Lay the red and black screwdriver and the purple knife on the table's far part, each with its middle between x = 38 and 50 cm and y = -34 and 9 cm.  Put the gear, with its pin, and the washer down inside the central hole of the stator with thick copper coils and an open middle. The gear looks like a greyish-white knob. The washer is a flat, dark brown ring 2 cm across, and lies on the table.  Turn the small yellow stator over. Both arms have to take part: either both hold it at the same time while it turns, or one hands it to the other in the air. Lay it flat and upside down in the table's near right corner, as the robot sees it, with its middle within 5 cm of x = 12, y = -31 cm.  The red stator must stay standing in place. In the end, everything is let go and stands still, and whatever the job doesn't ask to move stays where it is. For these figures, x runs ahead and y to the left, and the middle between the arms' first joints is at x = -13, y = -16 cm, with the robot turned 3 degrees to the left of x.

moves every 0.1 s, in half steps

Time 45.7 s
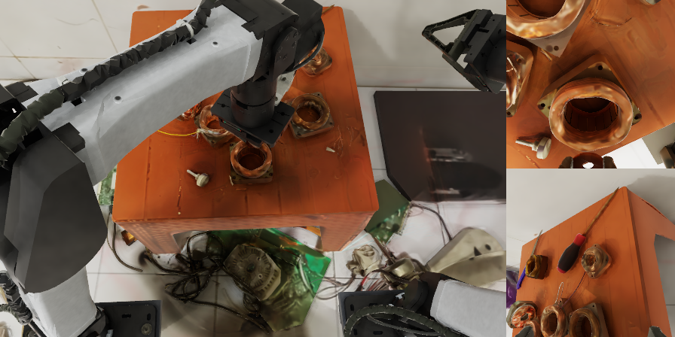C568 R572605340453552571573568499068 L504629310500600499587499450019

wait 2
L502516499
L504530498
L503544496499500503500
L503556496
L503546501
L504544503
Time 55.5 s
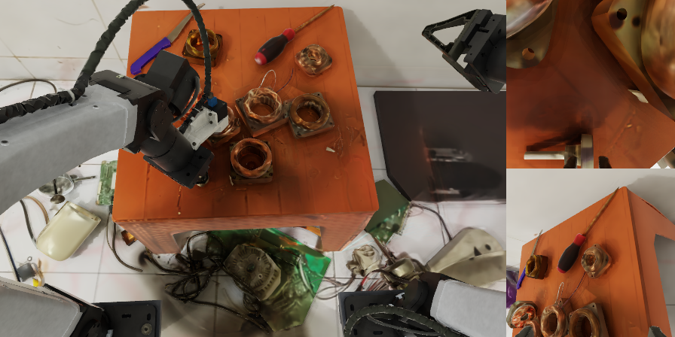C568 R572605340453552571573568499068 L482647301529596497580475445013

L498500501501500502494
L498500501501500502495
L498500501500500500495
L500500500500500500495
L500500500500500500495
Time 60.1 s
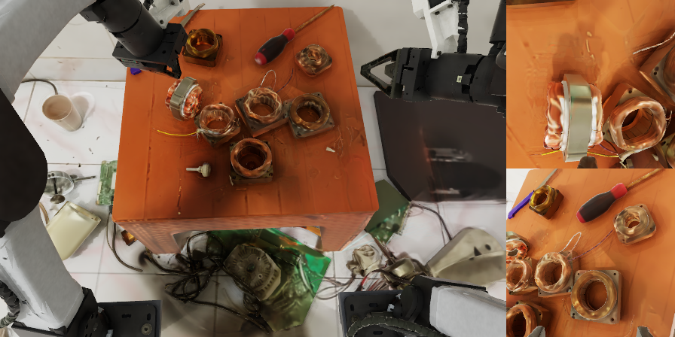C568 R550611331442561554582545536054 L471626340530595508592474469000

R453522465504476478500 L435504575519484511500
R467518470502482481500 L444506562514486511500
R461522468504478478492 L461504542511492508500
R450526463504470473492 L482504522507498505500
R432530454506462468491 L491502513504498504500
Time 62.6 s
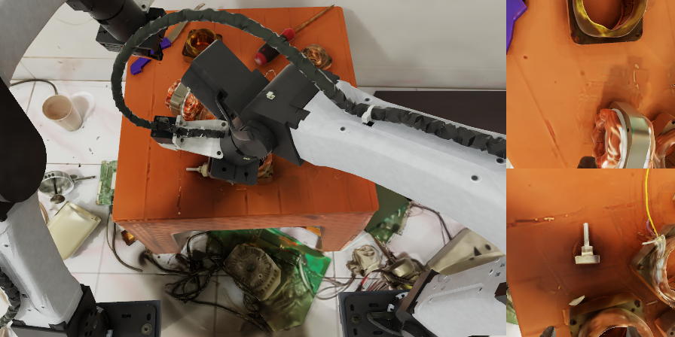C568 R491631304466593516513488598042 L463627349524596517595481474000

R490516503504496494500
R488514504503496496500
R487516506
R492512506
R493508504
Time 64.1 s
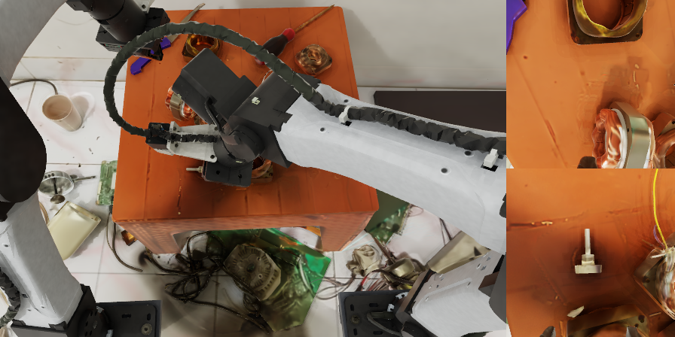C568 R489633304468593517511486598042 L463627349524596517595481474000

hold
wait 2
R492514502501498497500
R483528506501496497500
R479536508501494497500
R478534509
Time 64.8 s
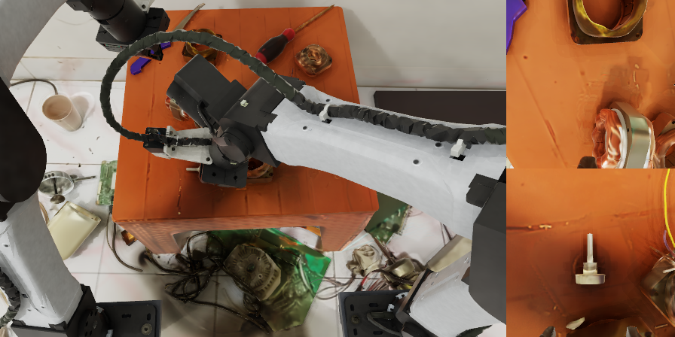C568 R488638305470594515509487599042 L463627349524596517595481474000

R479526511
R480524510
R482526509
R486528507
R489532505
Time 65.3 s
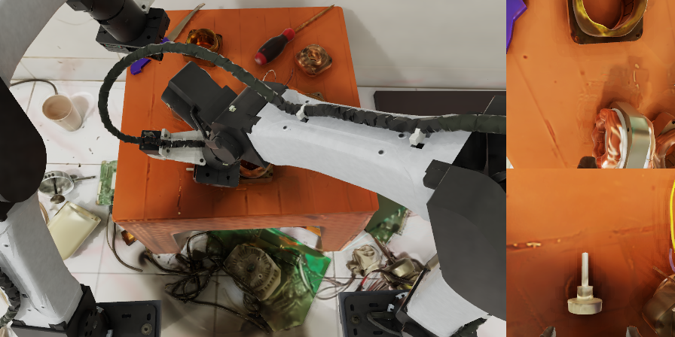C568 R484643307469594516508486599042 L463627349524596517595481474000

R494534501
R499532498
R502530495
R502530495
R504528494
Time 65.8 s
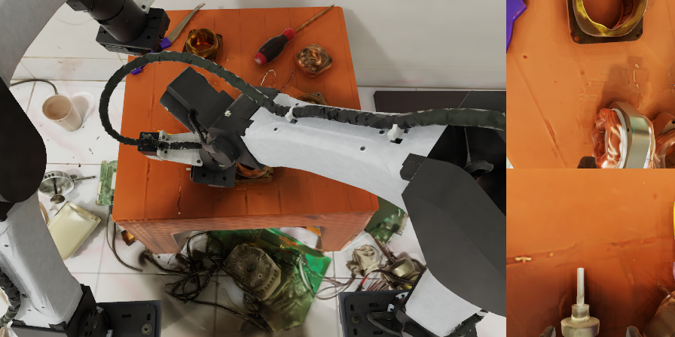C568 R483646308468593517508485599042 L463627349524596517595481474000

R505532493
R505532493
R505528493
R507522492
R509518491
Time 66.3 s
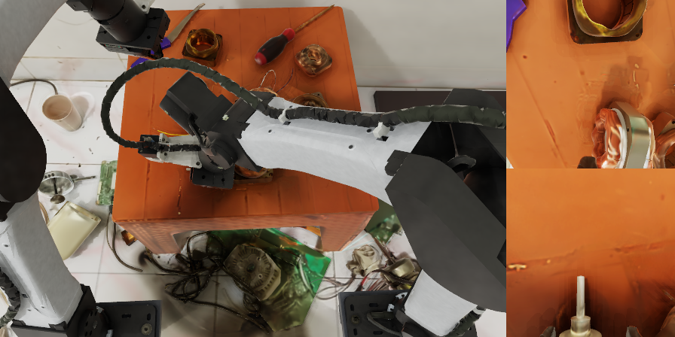C568 R482648308468593517508485599042 L463627349524596517595481474000

R509516491
R509516491
R509516491498500496495
R509514491498500496495
R506508495499500498492
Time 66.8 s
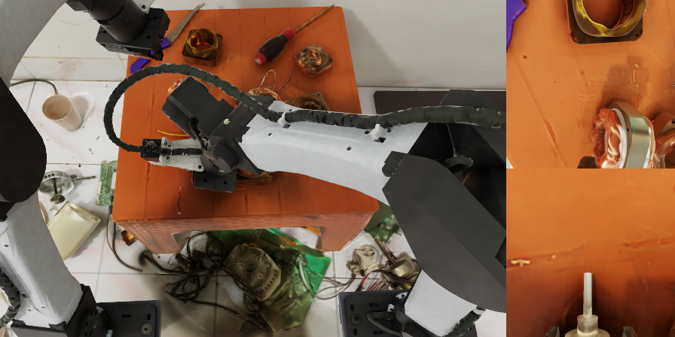C568 R483650307469594516508485599037 L463627349524596517595481474000

R504504498500500500492
R500500500500500500492
R498500501500500500492
R499498503500500500492
R499498503500500500492
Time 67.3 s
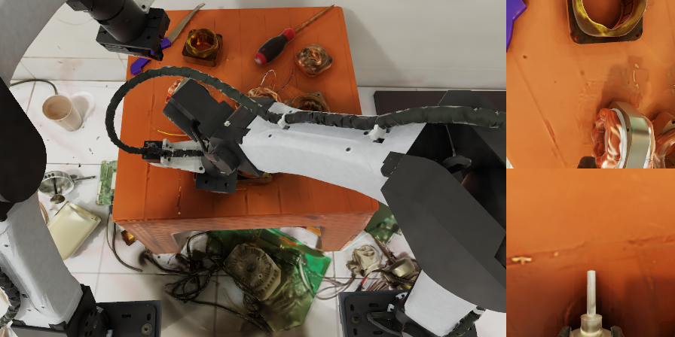C568 R483651307469594516508486599024 L463627349524596517595481474000

R498498501500500500492
R498498501500500500495
R498498501500500500495
R498498501500500500506
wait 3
R498480501
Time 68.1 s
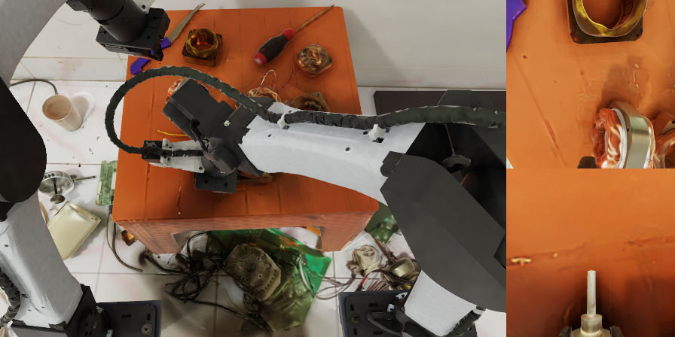C568 R483650307469594516508486599024 L463627349524596517595481474000

R500462500
R504444500501498497500
R511432499500494496500
R524428499501482484500
R536428500502472477500
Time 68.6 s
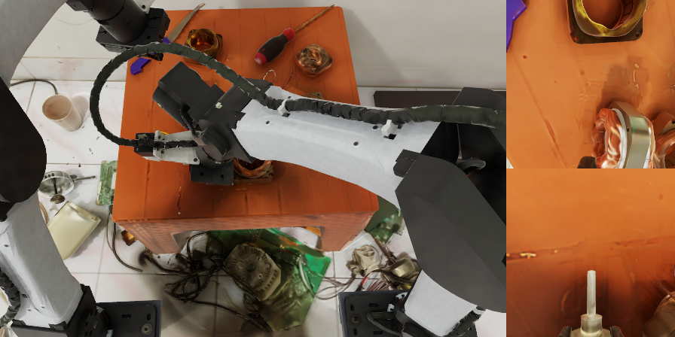C568 R483643308472595514503486599024 L463627349524596517595481474000

R547432499503464470500
R559444497502462463500
R567452495501460457500
R571458494500460455500
R571464494498458452500
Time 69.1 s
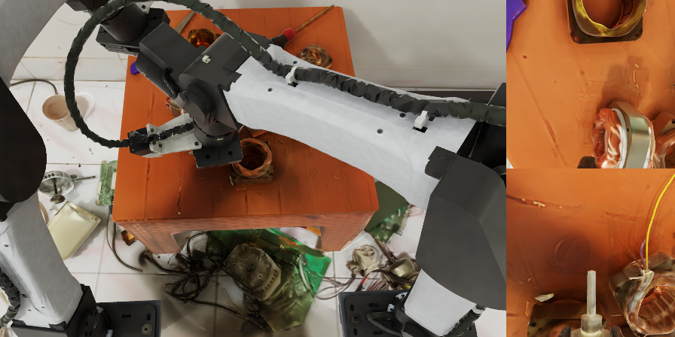C568 R486632310484598514480483596024 L463627349524596517595481474000

R575470493495458451500
R575470493495458451500
R576466495495458451500
R578462494497458450500
R579460496497458450500
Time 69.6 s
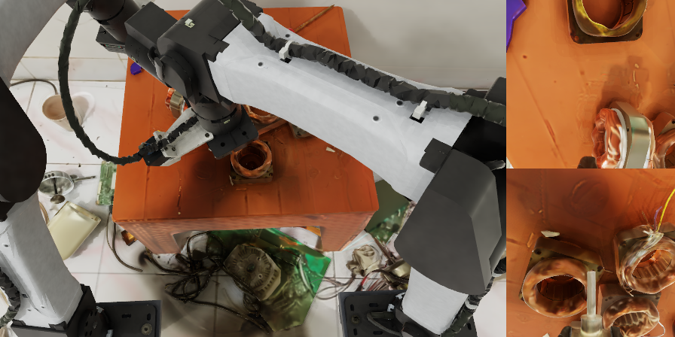C568 R494624311506599515451490586024 L463627349524596517595481474000

R568480493496466457500
R556496492494474465500
R545512491495482471500
R534514492495486478500
R529510492495492482500
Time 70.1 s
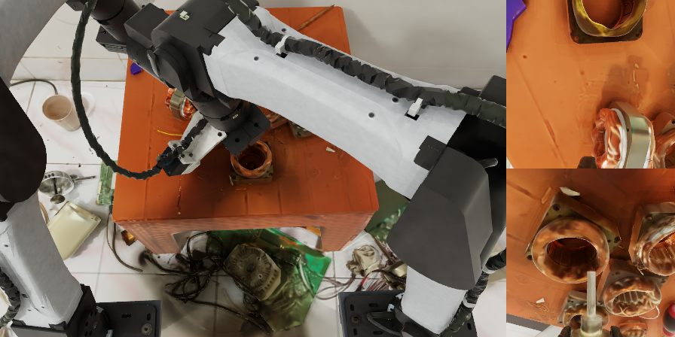C568 R499622312517597517439497579024 L463627349524596517595481474000

R527508491495494487500
R525508487494496487500
R525508487494498487500
R525508487495498489500
R521508489495500489500
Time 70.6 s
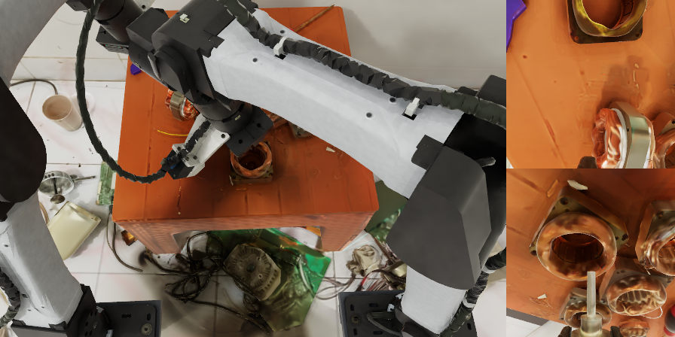C568 R501623311521596517437500578024 L463627349524596517595481474000

R516504492495500494500
R507498496
hold
hold
hold
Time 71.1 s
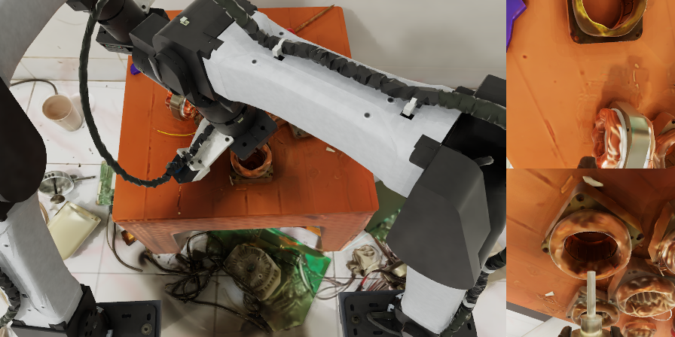C568 R503624310523596515437503578024 L463627349524596517595481474000

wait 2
R498512501
R497526504
R497538504
R495546507
R492542511504500507500
R492538511504500507500
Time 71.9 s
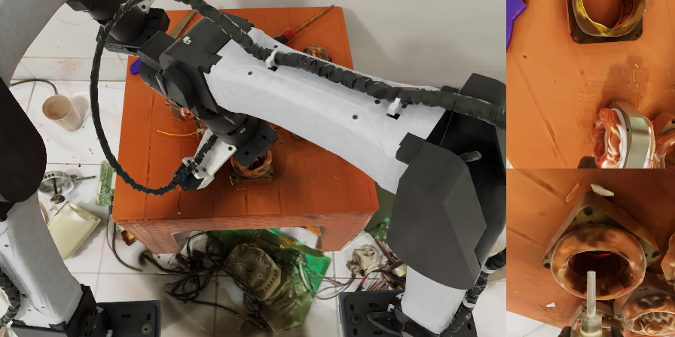C568 R504630309525596514437505577024 L463627349524596517595481474000

R492534511505502506500
R490530512505502506500
R491532509504502507500
R491532509503502505500
R493526508503502505500
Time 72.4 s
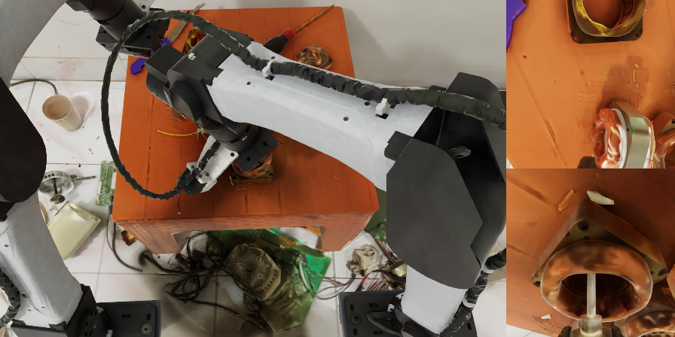C568 R504635310525596515437504577024 L463627349524596517595481474000

R489526505503502505500
R491526505501502506500
R493526504
R492528502
R492528502
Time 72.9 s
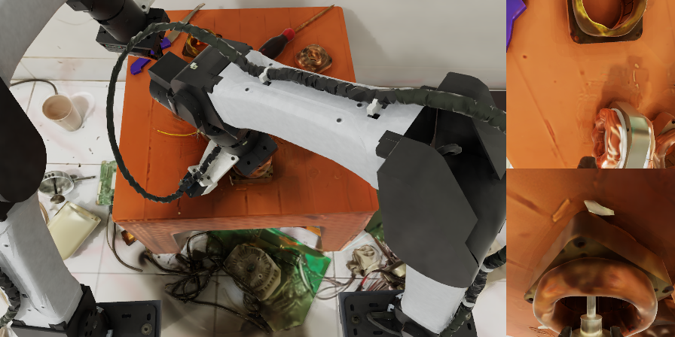C568 R504639310524596516437503577024 L463627349524596517595481474000

R493528504
R493522504
R491516505
R493510504
R493510504
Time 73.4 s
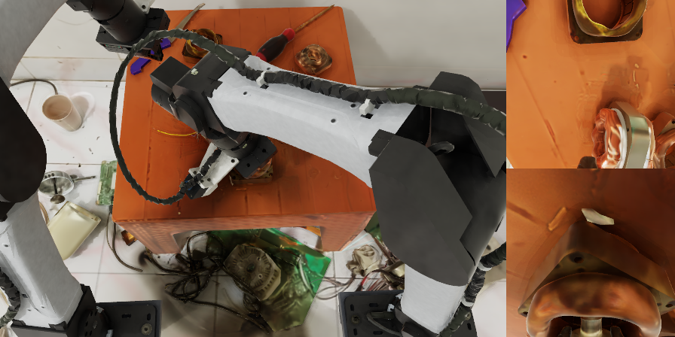C568 R504641310524596516437503577024 L463627349524596517595481474000

R495508503
R495508503500502504514
R494508501500502504507
R496506500
hold
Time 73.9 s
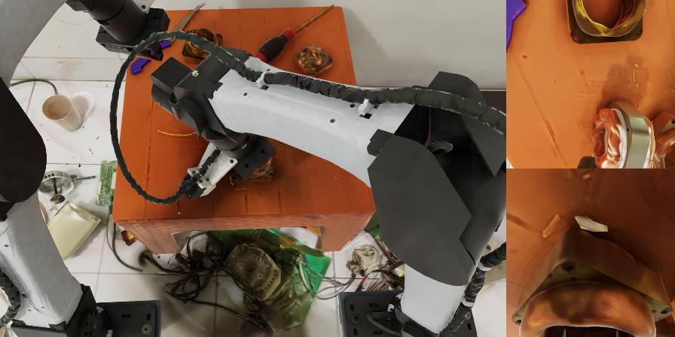C568 R503642310522596516437502577031 L463627349524596517595481474000

hold
hold
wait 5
R502484499 L509502509505498502530
R502468499 L517502521511496504530
R500452500499502503500 L532506542524492508540
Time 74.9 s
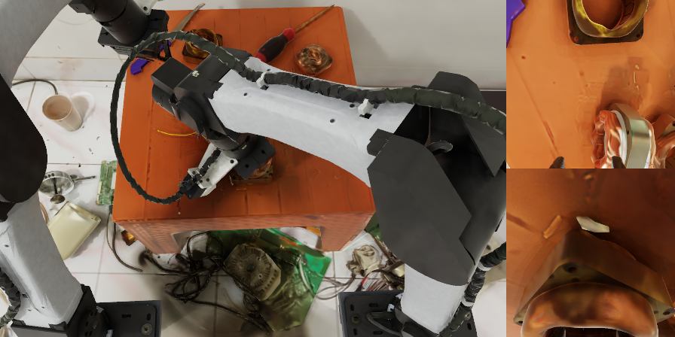C568 R503641310522596515437502578031 L464628350523596518595482474034

R498436501498504505500 L548506561538490512540
R499436503496510518500 L557506577546486515540
R504440498493516526500 L558494592553484516535
R504448496495516525500 L537480587548484511520
R504446496493518530500 L519496582539484507508
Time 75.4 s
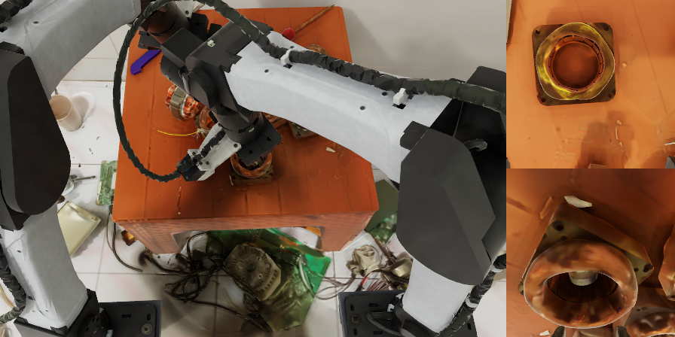C568 R504635312514598510444499583031 L477631358516592537596494474092

R507450492491520536500 L507522572528486506500
R517446498489526541500 L499526556519488506500
R522440504489528546500 L497526539512490505500
R522430512492528551500 L494514528508492503500
R525428514492526551500 L496504522508494503500
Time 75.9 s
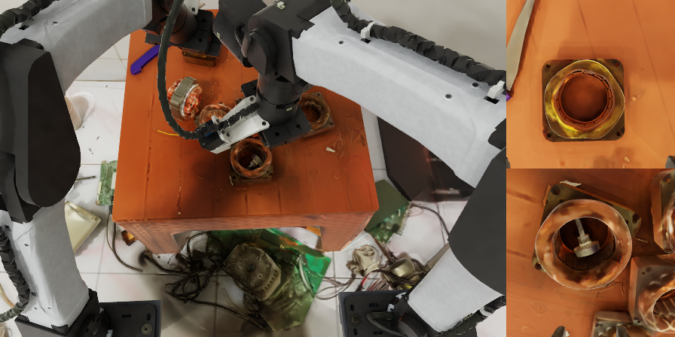C568 R511628314493600502462496592031 L477634364513589544597497478092

R527428513492524551500 L496504520507496501500
R524430512491522549500 L496506518505496502500
R513444503495512538500 L498506514505496502500
R506450499495510538500 L497506508
R504454496495510538500 L498504505
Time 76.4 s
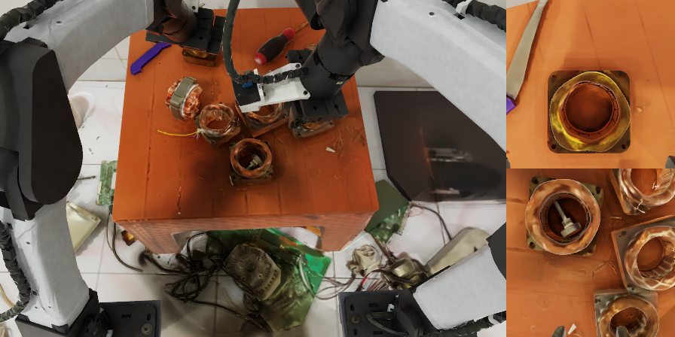C568 R518621318471596499481495598031 L476634366511588547598499480092

R503456496496508536500
R505456502497512538500
R500460500499512538500 L500504496
R496464497500512536500 L500504496
R492464502500516540500
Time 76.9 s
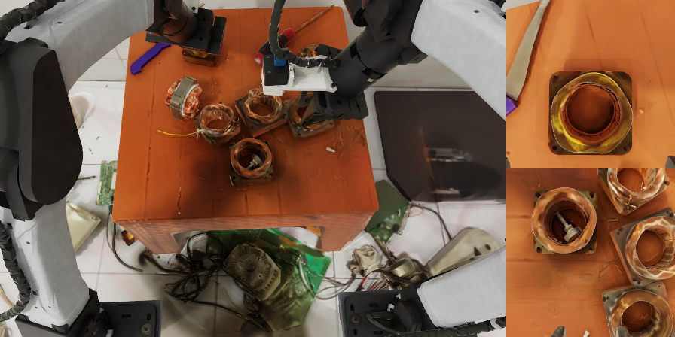C568 R523619319455589497493500600031 L476635366511587547598499480092

R487466506500520545500
R483472506499522547500
R479476508499522547500
R473474509503518541500
R474466511506510530500
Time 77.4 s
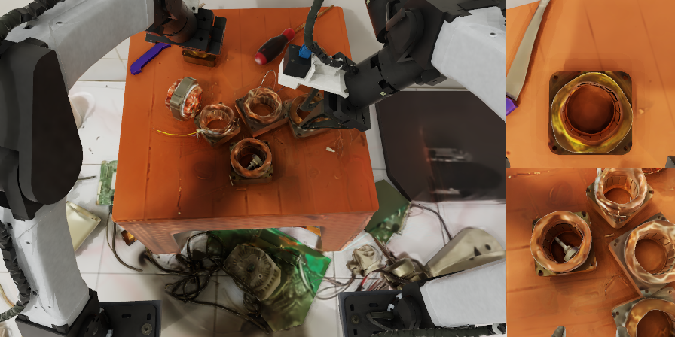C568 R523622318438578499508508599031 L476635366511587547598499480092

R479462511511504521500
R483460511513500516500
R487464506513500512500
R488466504512500510500
R490466503511500508500
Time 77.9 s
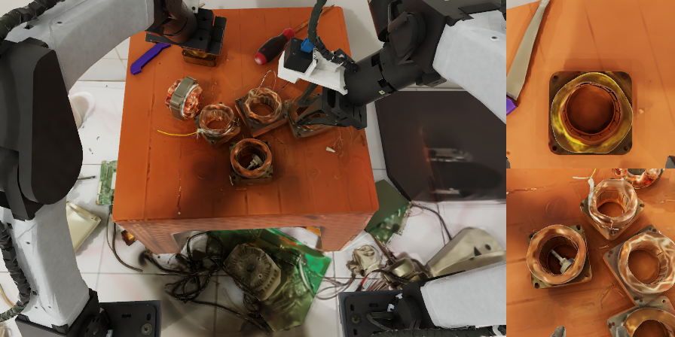C568 R522620320434575501510507599031 L476635366511587547598499480092

R492472502508498507500
R494484501504498504500
R496494502
R497496504
R499498503
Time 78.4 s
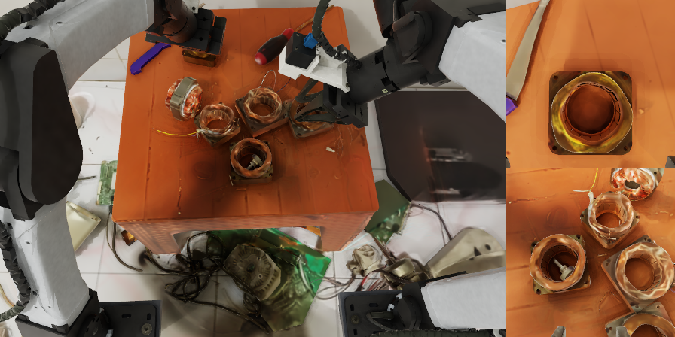C568 R521617320432573503509504599031 L476635366511587547598499480092

R499498503
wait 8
L504512512500502500500
L508524521500504500500
L510534529
L512536537
